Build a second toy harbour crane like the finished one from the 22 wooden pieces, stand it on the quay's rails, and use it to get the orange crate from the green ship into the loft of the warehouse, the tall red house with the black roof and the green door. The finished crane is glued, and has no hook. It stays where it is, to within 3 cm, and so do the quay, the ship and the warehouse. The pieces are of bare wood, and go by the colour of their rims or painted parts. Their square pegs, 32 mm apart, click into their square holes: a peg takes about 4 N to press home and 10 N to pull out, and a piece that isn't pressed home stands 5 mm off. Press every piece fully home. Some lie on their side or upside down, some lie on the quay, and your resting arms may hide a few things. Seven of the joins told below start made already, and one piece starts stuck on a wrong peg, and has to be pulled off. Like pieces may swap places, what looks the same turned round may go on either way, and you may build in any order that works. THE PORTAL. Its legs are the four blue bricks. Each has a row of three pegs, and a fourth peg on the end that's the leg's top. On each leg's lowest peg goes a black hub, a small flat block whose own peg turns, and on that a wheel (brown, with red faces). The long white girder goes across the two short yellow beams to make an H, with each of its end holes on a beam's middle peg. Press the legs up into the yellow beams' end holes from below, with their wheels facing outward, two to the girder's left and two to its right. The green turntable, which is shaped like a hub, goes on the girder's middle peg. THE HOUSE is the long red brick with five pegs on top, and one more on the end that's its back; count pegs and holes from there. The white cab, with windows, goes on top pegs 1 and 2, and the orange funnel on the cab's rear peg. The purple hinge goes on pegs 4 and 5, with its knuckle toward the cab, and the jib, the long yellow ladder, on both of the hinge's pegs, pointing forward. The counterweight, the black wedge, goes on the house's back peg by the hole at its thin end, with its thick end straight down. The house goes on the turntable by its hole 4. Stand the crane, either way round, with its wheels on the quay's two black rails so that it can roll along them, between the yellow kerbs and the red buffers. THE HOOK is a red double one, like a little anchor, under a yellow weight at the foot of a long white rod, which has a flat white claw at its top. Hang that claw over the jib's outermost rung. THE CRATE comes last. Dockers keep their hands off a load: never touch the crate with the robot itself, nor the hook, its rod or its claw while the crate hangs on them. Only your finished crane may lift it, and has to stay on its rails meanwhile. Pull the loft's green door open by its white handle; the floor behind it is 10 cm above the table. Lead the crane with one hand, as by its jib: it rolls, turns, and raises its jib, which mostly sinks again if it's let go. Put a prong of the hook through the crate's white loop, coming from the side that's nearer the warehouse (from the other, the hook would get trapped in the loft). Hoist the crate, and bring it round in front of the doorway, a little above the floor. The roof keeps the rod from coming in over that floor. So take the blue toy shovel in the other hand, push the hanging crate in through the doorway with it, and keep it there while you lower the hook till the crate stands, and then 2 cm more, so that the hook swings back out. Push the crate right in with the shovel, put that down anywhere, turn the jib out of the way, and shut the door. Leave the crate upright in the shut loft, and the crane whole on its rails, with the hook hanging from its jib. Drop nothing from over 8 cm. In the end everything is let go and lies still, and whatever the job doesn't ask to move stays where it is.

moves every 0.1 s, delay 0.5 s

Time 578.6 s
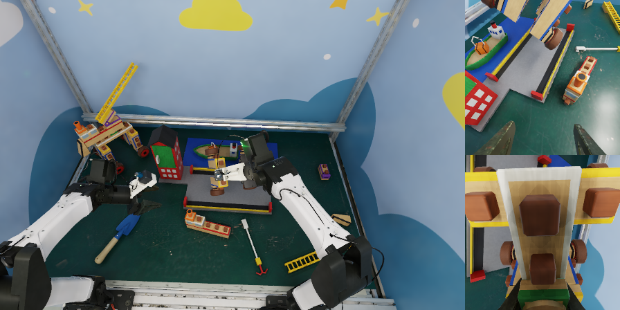C551 R517673371479578559486438577031 L446690353579555527533500405061

R509510487486510493490
R509510489485510493490
R509512489485511493490
R510513487484511492490
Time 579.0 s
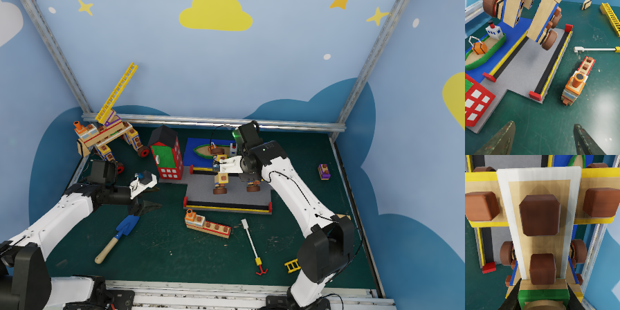C551 R519676374493587549493451587031 L447691352580554526532499405061

R511512485486510493490
R511509483488507494490
R510506482490504495490
R508504483492502496490
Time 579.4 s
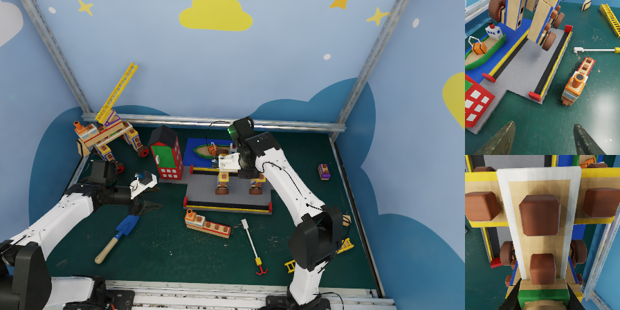C551 R520677375501591542499458591031 L447691352580553526532499405061

R507504485493502496490
R506504486493502496490
R506504486493501496490
R506504486493501496490
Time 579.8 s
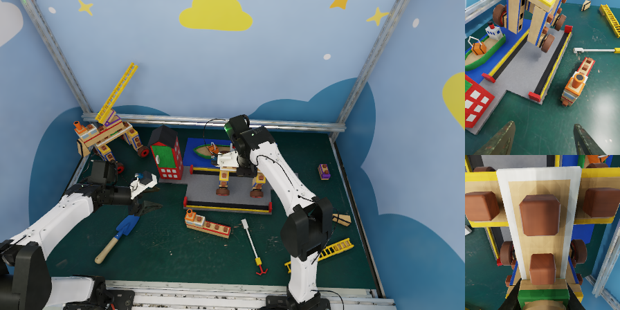C551 R521680376506593536505464593031 L447691352581553526532499405061

R506505486493501497490
R506505486493501497490
R506505486493501496490
R505505486493501496490
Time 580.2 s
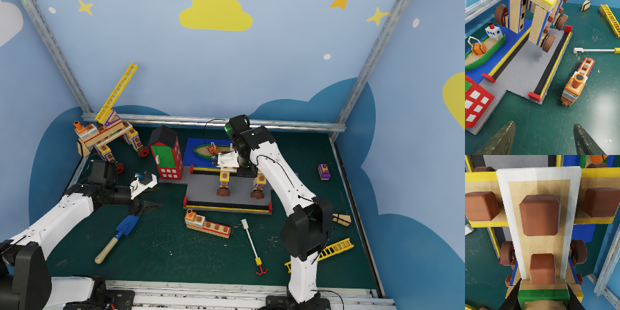C551 R521679375507594535506465593031 L447691352581553526532499405061

R506505486493501497490
R506505486493501497490
R506505486493501497490
R505505486493501497490
R505505486493501497490
R505505486493501497490
R505504488494500497490
R505504488494500497490
R505504488494500497490
R505504488494500497490
R504504488494500497490
R504504488494500497490
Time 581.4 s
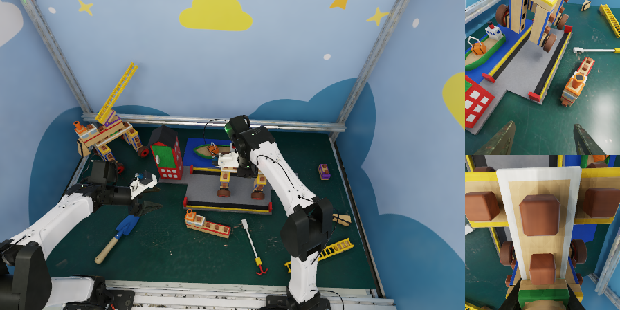C551 R522680375508594534507466594031 L447691352581553526532499405061

R504504489494500497490
R503503491495500498490
R503503492496500498490
R502503492496500498490
R502503493496500498490
R502503493496500498490
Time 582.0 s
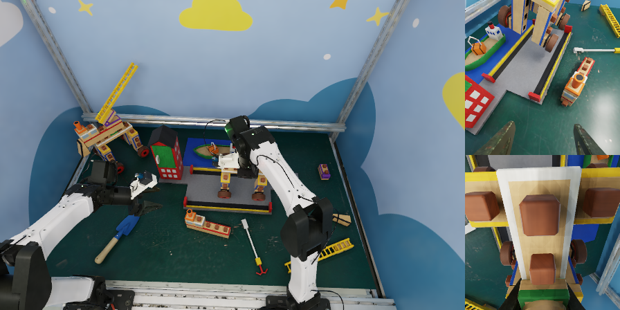C551 R522680374508594532506467594031 L447691352581553526532499405061

R502503493496500498490
R502503492496500498490
R502503492496500498490
R502503493496500498490
R502503494497500499490
R502502495497500499490
R501503495497500499490
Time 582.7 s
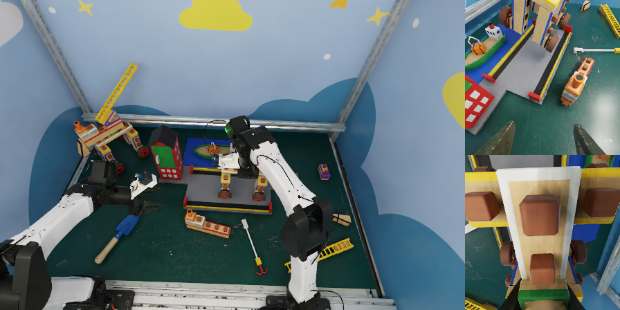C551 R522680374509594532506468594031 L447691352581553526532499405061

R502503495497500499490
R501502495497500499490
R501503495497500499490
R501503495497500499490
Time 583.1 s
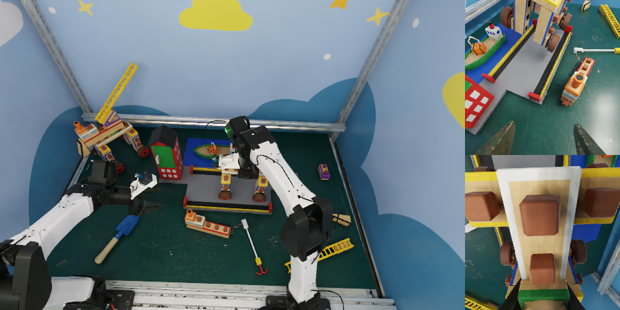C551 R522680373509595531506468595031 L447691352581553526532499405061

R501503495497500499490
R501503495497500499490
R501503495497500499490
R501502495497500499490
R501502496
R500501497
R500500498
R500500498
R500500498
R500506501497500500490
R500511503495500500490
